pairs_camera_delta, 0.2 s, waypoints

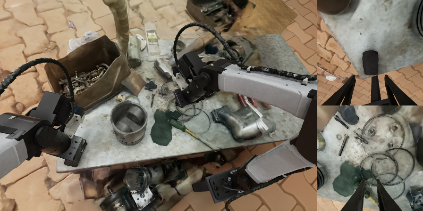R 87 -11 658, -25 30 92, 90 -27 34, 27. L -278 133 523, -15 35 92, 95 30 4, 63. Camera 623, 13 -48 -87

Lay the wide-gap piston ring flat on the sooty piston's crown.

R: position x=-1 y=-3 z=-1 rotation rx=+0.7 ry=-0.1 rz=+0.3 grip=-1 | L: position x=-1 y=+3 z=-2 rotation rx=-0.8 ry=-0.1 rz=-0.1 grip=+1
